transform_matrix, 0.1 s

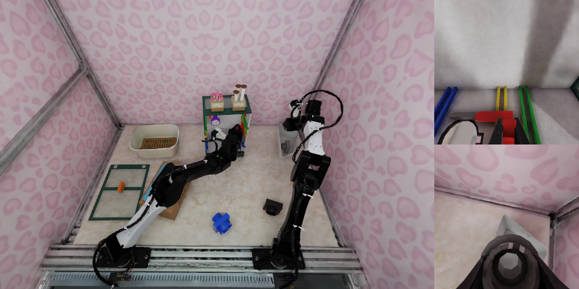R 613 -451 160, 71 13 -69, 22 -97 5, 51. L 540 -161 198, 97 -23 -1, 0 -1 100, 13. Camera -145 -62 880, 64 0 -77, 1 -100 0
right matrix: 0.666 0.225 0.712 0.613 0.191 -0.973 0.129 -0.451 0.721 0.050 -0.691 0.160; gripper: 0.051
left matrix: 0.227 0.003 0.974 0.540 0.974 -0.010 -0.227 -0.161 0.009 1.000 -0.006 0.198; gripper: 0.013

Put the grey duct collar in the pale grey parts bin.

right matrix: 0.638 0.195 0.745 0.624 0.226 -0.972 0.061 -0.464 0.736 0.129 -0.665 0.154; gripper: 0.010
left matrix: 0.226 0.003 0.974 0.540 0.974 -0.011 -0.226 -0.161 0.010 1.000 -0.006 0.198; gripper: 0.000
